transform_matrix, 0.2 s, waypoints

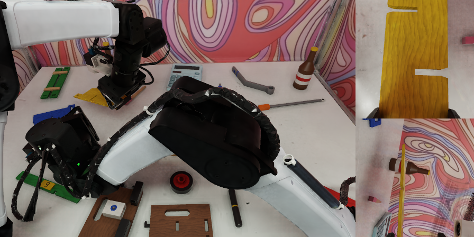R 300 217 116, 97 23 -9, 5 20 98, 35. L 367 134 113, 25 33 -91, 84 -54 3, 58. Camera -127 -34 495, 74 2 -68, 0 -100 -3
right matrix: -0.246 0.046 0.968 0.300 0.952 0.201 0.232 0.217 -0.184 0.978 -0.093 0.116; gripper: 0.035
left matrix: 0.484 0.840 0.246 0.367 0.774 -0.542 0.327 0.134 0.408 0.033 -0.912 0.113; gripper: 0.058

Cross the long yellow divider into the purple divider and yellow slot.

right matrix: -0.232 0.022 0.972 0.305 0.951 0.214 0.222 0.221 -0.203 0.977 -0.071 0.115
left matrix: 0.439 0.849 0.293 0.362 0.792 -0.520 0.319 0.131 0.424 0.092 -0.901 0.141; gripper: 0.017
